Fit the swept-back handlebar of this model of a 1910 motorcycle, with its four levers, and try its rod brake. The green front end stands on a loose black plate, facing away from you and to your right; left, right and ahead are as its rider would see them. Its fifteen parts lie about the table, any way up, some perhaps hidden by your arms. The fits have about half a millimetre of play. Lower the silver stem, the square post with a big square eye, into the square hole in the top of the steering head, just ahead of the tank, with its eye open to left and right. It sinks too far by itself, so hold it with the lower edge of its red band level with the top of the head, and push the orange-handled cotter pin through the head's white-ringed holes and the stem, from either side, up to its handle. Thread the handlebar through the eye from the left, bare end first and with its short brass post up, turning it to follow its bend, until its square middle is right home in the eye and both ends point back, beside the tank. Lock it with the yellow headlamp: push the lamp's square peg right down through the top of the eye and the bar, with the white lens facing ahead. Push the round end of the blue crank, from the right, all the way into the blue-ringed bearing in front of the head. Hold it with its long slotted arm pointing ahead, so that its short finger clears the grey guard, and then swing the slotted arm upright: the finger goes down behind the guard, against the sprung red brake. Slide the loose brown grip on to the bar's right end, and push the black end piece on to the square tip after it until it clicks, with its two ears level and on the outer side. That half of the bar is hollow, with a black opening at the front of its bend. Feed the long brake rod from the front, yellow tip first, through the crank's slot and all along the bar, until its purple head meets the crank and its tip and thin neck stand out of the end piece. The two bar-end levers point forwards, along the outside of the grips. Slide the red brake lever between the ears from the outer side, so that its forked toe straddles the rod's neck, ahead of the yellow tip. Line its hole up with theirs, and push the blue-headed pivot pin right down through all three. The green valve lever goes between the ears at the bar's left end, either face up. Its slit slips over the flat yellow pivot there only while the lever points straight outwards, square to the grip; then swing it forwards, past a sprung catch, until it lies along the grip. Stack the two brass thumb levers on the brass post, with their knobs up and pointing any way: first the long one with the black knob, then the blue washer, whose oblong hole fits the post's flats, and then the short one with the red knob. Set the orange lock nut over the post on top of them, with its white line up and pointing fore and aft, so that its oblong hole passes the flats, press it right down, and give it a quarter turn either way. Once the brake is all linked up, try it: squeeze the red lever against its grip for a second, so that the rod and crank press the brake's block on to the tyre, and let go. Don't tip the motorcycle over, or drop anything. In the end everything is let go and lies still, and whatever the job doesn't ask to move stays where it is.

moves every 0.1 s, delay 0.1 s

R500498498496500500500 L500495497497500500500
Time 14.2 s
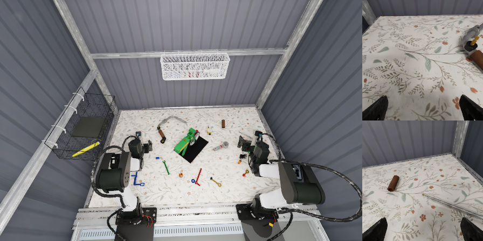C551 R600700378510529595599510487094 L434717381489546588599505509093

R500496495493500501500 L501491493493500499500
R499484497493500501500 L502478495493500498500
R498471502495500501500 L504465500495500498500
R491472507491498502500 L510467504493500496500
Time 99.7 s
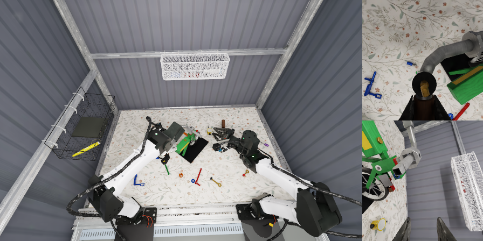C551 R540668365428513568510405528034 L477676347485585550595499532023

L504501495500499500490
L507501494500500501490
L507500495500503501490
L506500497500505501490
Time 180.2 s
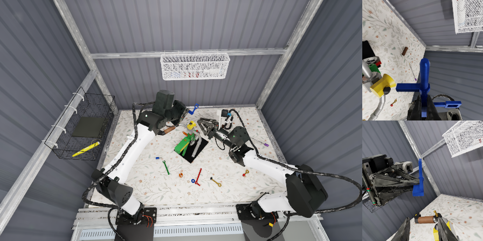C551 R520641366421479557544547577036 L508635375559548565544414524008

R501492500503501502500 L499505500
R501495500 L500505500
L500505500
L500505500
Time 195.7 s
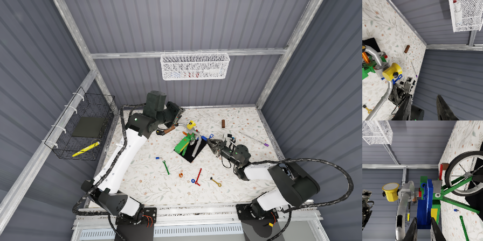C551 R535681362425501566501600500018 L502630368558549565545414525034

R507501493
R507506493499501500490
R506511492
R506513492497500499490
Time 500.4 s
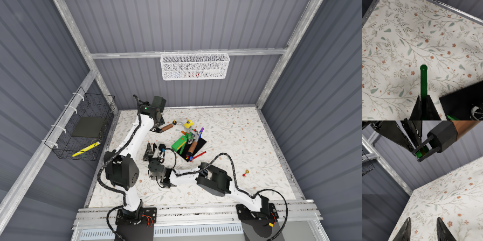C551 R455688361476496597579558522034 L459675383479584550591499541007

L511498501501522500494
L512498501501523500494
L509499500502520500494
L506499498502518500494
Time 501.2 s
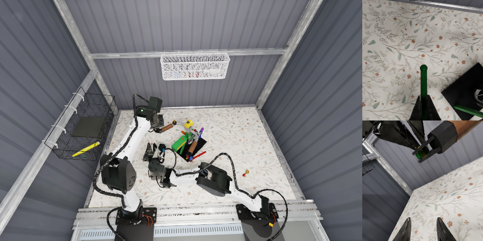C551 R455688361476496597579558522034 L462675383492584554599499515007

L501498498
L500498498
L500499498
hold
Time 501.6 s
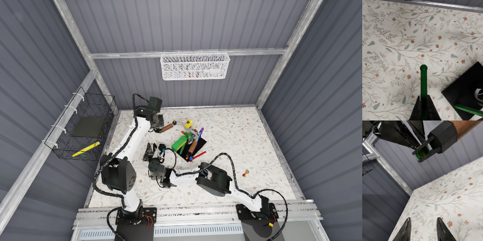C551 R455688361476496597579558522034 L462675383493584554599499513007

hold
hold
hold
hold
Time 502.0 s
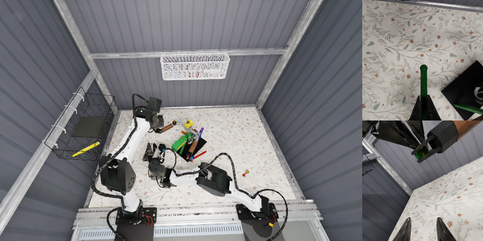C551 R455688361476496597579558522034 L462675383494584554599499513007

L503500500500508500494
L507501500499516501494
L509501500500521501494
L510501499500524502494
L511501498500525502494
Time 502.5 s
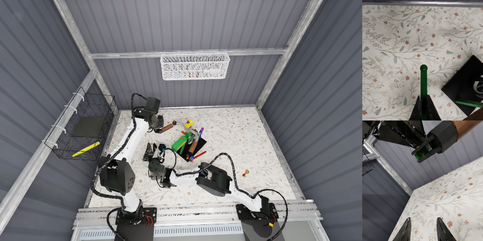C551 R455688361476496597579558522034 L464675383503584555600499497007

L511501498500525502494
L511501497500525502494
L511501497500525501494
L511501496500525501494
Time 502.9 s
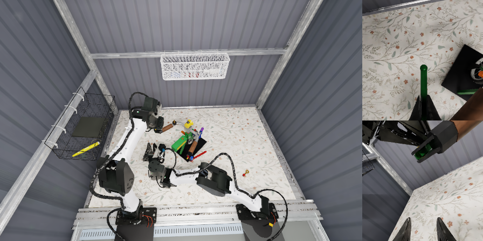C551 R455688361476496597579558522034 L466675382515584553596500474007

L510501495500525501494
L510501494500525502494
L510502493500526502494
L509502493499526502494
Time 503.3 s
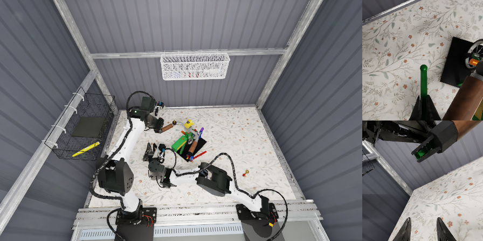C551 R455688361476496597579558522034 L469674381526583549588501452007

L509502493498526502494
L508502493498525502494
L508505493498525502494
L507506493498524502494
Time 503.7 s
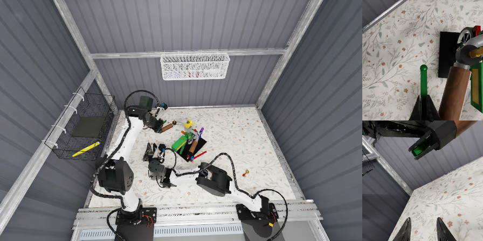C551 R455688361476496597579558522034 L470673378536583543574503432008

L506506494497523501494
L504506496497517501494
L502506497497510500494
L501506497497505500494
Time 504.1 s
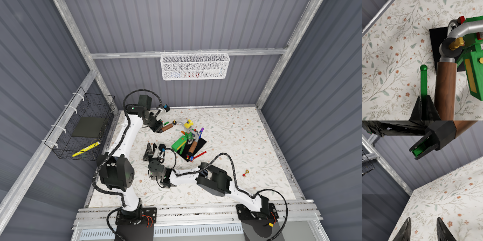C551 R455688361476496597579558522034 L471674377542583537560504420007

L500506498496503500494
L500506498496502500494
L500506498496502500494
L500506498496501500494
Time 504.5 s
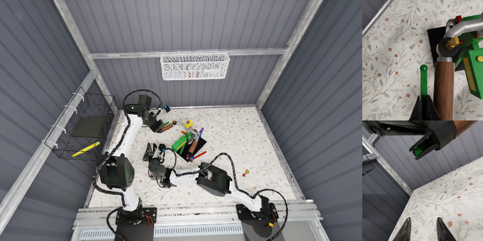C551 R455688361476496597579558522034 L472674377543583536559504419007

L500505498496501501494
L500505498497500501494
L499504498
L499504498
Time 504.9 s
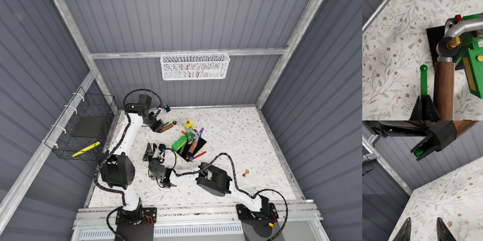C551 R455688361476496597579558522034 L472674377544583534558502419007

L500503498
L499503498
L500503498
L500503498
L499503498
L499503498
L499503498
L499503498
L499503498
L500503498
L499502500499500501514
L499500501499500501511
L499500502499500500508
L501499502
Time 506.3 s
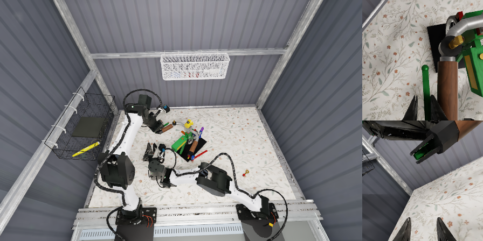C551 R455688361476496597579558522034 L471675377542584533559502419018

R506491495499503497500 L501499501
R511481490498505493500 L502498501
R517470485498506492500 L502498501
R520461480498506492500 L502498501
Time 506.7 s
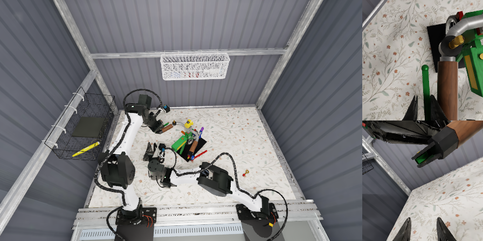C551 R457684360479498598581555519034 L471675377542584533559502419017

R518468481498505492500 L502498501
R519476482498505491500 L502498501
R521482483498505489500 L502498501
R524484482498505488500 L502498501
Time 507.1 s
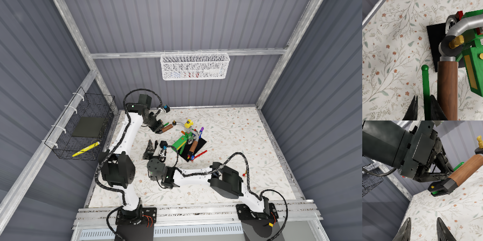C551 R462669354482499598583554516034 L471675377542585532559502419017

R518490486499504490500 L502498501
R519486485499504491500 L502498501
R522485484499504490500 L502498501
R527483482499505488500 L502498501
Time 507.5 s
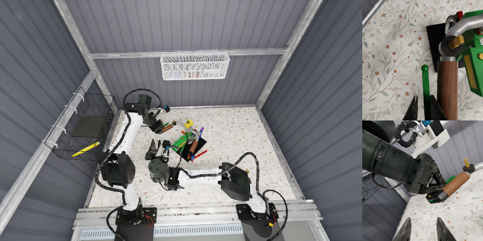C551 R468662350485500599586550513034 L471675377543585532559501419017

R521487486499504490500 L502498501
R523486486499504491500 L502498501
R525489485499504489500 L502498501
R530488482499505487500 L501498501
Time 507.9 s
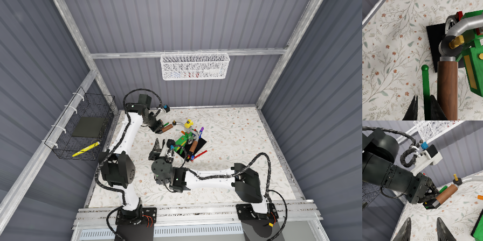C551 R475653345487501599588547511034 L471675377543584532559501419017

R522492486500504490500 L501498501
R525491486500504490500 L501498501
R528493487500504488500 L501498501
R533491484499505487500
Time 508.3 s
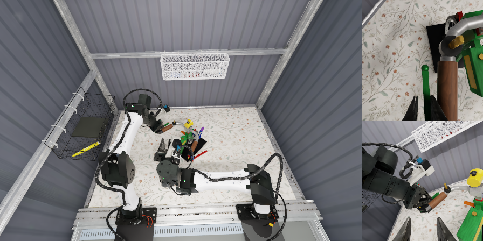C551 R483646341490501599590543509034 L471675377543584532559501419017

R524493487500504489500
R527493487500504490500
R529497487500504488500
R534497486500505485500
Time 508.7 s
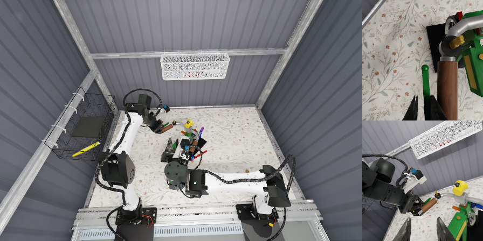C551 R492640337492501600592539507034 L471675377543584532559501419017

R537490484500502484500
R538489483500499483500
R529495487499498483500
R519498504499495481500
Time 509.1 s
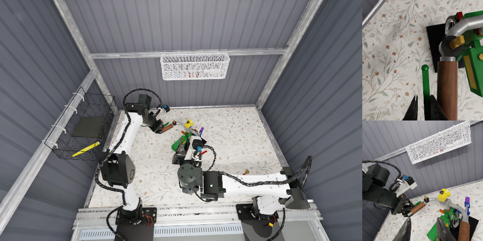C551 R504631332491501600594534508034 L471675377543584532559501419017

R510501520498493478500
R495508533498491478500 L500500499
R484512541498491480500
R473513541498490482500 L500501498500501500500
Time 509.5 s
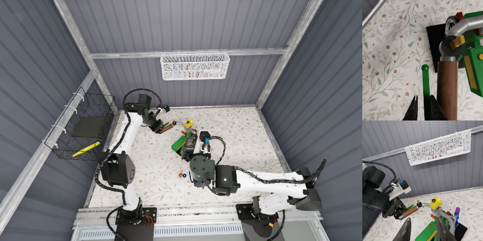C551 R509629340488504599597521511034 L471675377543584532559501419017

R467512540499489484500 L499498497
R466513542499488485500 L497495496
R468513543499488486500 L496493495
R470510544500489489500 L496491493499500501500
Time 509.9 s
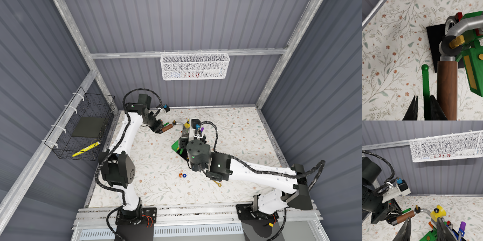C551 R503631353481507598598509518034 L471674377544584532559501419017

R472509544501489490500 L495490493
R474510545501489491500 L493490493
R479510546501489492500 L492490493499498502500
R482510547501489493500 L491489494500496503500
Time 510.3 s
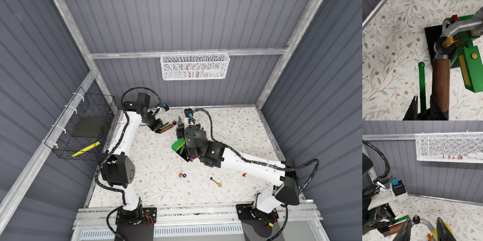C551 R499634367475510596597501525034 L470671376544584531558499419017

R485510547501490494500 L490487495501495504500
R491512546499492496500 L495487493502493505500
R496514544497493498500 L500487491502492507500
R501517543496495499500 L504487488503491508500
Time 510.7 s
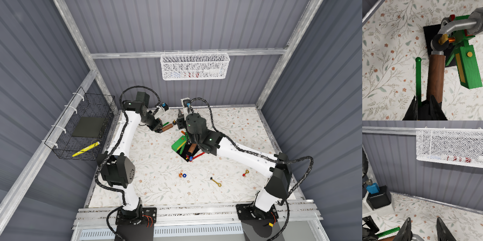C551 R500636381471512595595497530034 L471669374543585530561498421017

R499515532496495499500 L503487490504492507500
R504520529493497500500 L504486487505491507519
R510524527491499501500 L505488484505489508519
R516525529489501503500 L507490482504488509510
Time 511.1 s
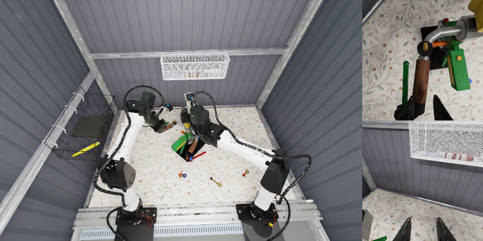C551 R504639389469517593595498532034 L476666369539586532563501422035

R521527527488503504500 L512486479507487508500
R521527523487504505500 L512484477508485508500
R518526518487503505500 L509484477509484507500
R516523515488503505500 L509480478512483505500
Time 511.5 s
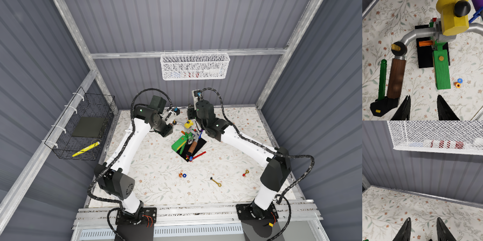C551 R513644396473527593596505526034 L485663359533588536566506425035

R515519513490503505500 L507481478513482503500
R514516511491504505500 L506480478514481502500
R512513510493503505500 L506478478515481499500
R510509509495503504500 L505476479516481496500
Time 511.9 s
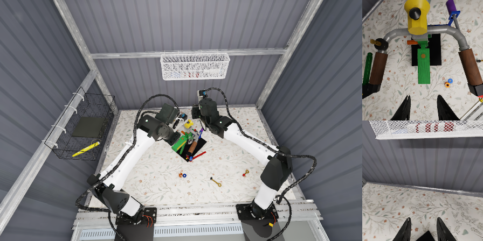C551 R519649398476535590597510522034 L492659347528585544572512431035

R510506509496503504500 L505477478517480494500
R506504508498502503500 L507478478516482492500
R503501507499501503500 L509480479514484489500
R500499506 L510482480513485488500
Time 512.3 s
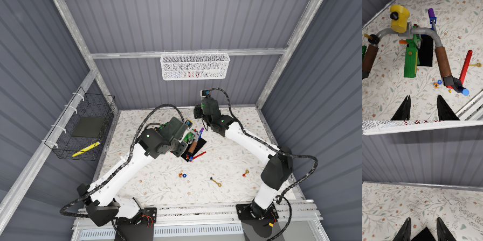C551 R521651400477538590597512519034 L499655335530580552577512437035

R499499505 L506485489511486489500
R499499506 L511491491509488490500
R499499506 L516496492507490490500
R499498506 L523501488505492490500
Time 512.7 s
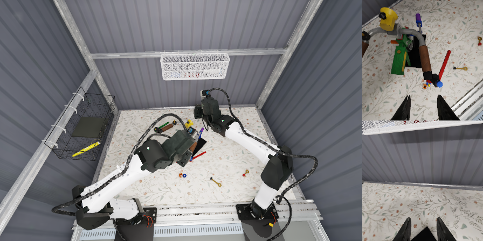C551 R522651400477538590597513519034 L504654326534576555580508440035

R499499505 L519499492505492492500
R498501504 L520502496505492492500
R498504503 L524508498504493494500
R498505503 L529515496502494495500
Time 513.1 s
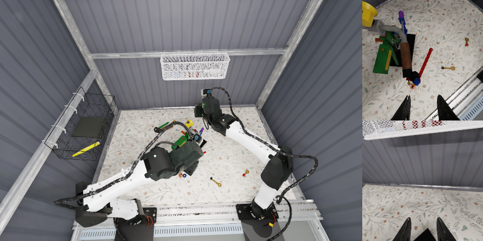C551 R522650400477537590597514519034 L512657319539575553579502439035

R498503502 L533521496502495496500
L532523499502495496500
L530523501502496496500
L529525504503496497500
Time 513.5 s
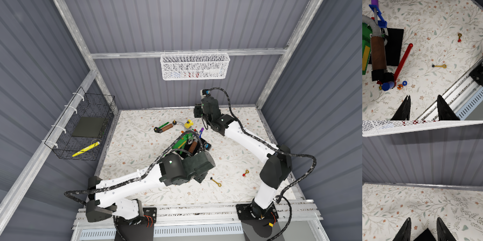C551 R521651401477538590597514519034 L522666314540578548578499437035

L528529506503496497500
L527532506502497497500
L525534507502497498500
L523534508502497497500
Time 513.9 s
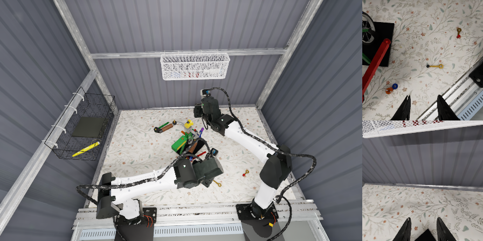C551 R521651401477537590597514519034 L529678313538581545577499437035

L522534509502498497500
L519537509502498498500
L518538510503498498500
L516537510503498499500
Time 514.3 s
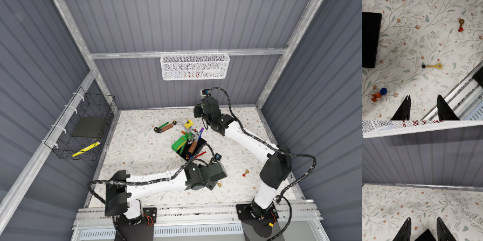C551 R521651401477537590597514519034 L534691313537583541576498435035

L513538510503498499500
L512536510503498499500
L508531509504498499500
L507526510504498499500
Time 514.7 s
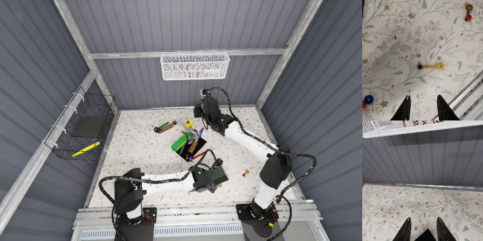C551 R521651401477537590597514519034 L537704312535586537576498435035

L505521511505498499500
L504518511505498499500
L502516512505497499500
L500511512506497499500
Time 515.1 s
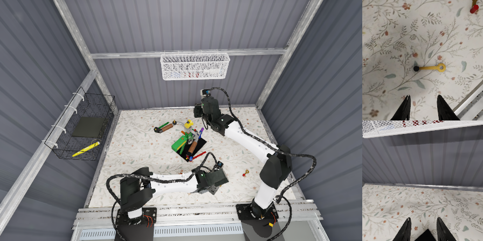C551 R521651401477537590597514519034 L539710312535586536575497434035

L499509513506497500500
L498508514506497500500
L497510514506497501500
L496511514506497501500
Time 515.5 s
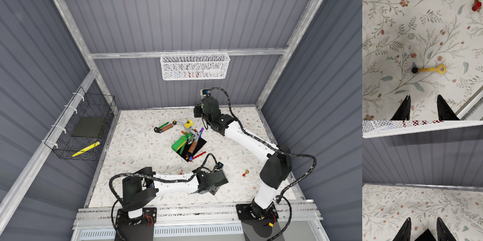C551 R521651401477537590597514519034 L539712312536586536575496434035

L496512514506497502500
L496510513506497501500
L496507513506497501500
L496504512506497501500
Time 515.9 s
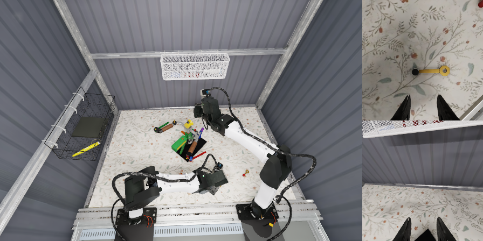C551 R521651401477537590597514519034 L539715313535587536576497435035

L496502512506497501500
L496502512506498501500
L496502512506498501500
L496502511506498501500
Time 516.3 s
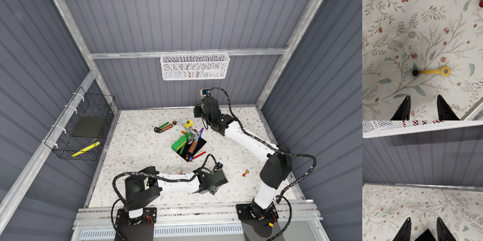C551 R521651401477537590597514519034 L539715314535586537576497435035

L496501509505498501500
L498500506503498501500
L499499504
L499500502
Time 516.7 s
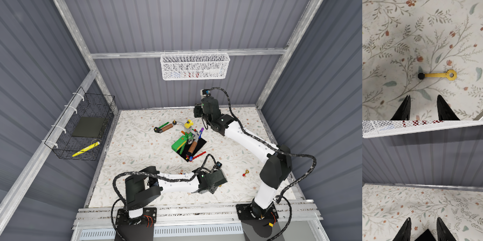C551 R521651401477537590597514519034 L538716316533585540577500436035

hold
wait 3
L503504502
L506509505499501500500
L508513507
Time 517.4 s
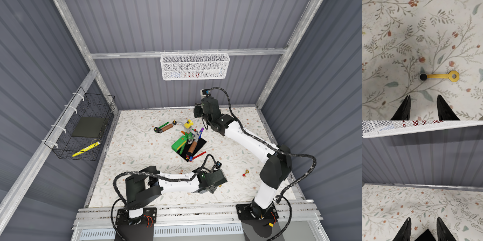C551 R521651401477537590597514519034 L538717317532585541577501437035

L511512508
L512506505
L513503504499502498500
L513501503499502497500
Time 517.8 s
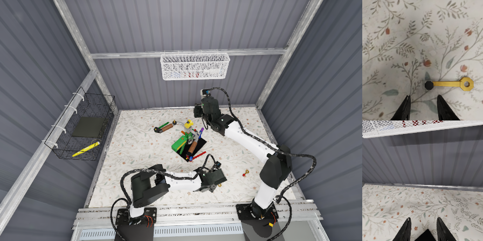C551 R521651401477537590597514519034 L538723319529586541577504437035

L512502502499501497500
L510504502
L509504501
L509502501
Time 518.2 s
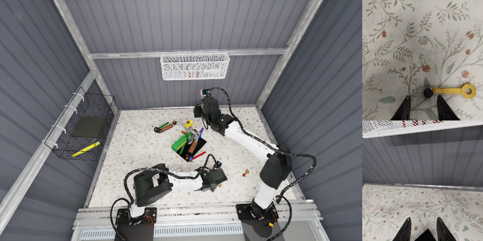C551 R521651401477537590597514519034 L539725320530586541578503437035

L508501501
L508502501
L507501500
L507500499
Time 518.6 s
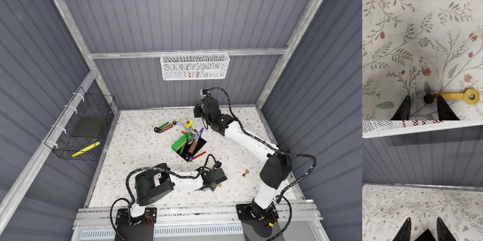C551 R521651401477537590597514519034 L540725321530586542578503437035

L505500498
L505500497
L505500497
L505500497
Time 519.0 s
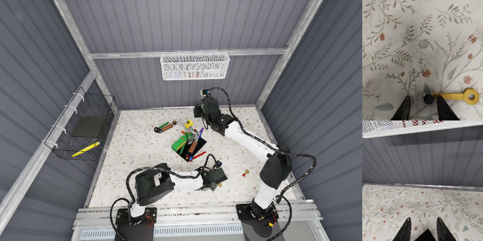C551 R521651401477537590597514519034 L540725321531586541578503437035

L504500498
L504499498
L503499499
L502499500
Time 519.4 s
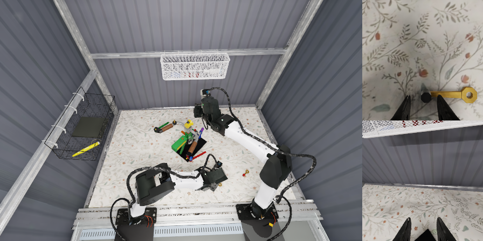C551 R521651401477537590597514519034 L541726321532586540577501436035

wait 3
L502499503
L503499504500500501500
L502499504
L499501502
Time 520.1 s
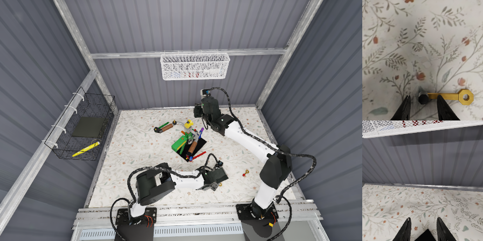C551 R521651401477537590597514519034 L543725322533585540577500436035

L496503500
L495503499
L495503499500500502465
L495502499500500502465
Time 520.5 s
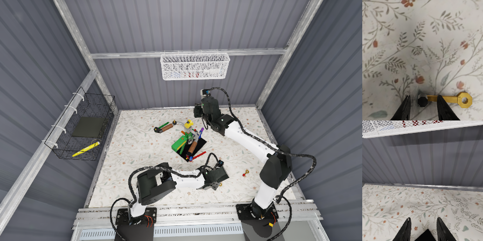C551 R521651401477537590597514519034 L543725322533586540577501436014

L496502500500500501486
L496502500500500501490
L497502500500500501490
L497502500500500501490
L497502500
L497502500
L497502500
L497502500
L497502499
L497502499
L497502499
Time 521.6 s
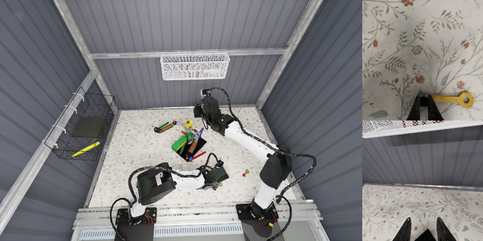C551 R521650401477537590597514519034 L543725322533586540577501436011

L497502499
L497501499
L497501499
L497501499
L497501499
L497501499
L495497499499500503490
L493492498499500504490
L491485496498499505490
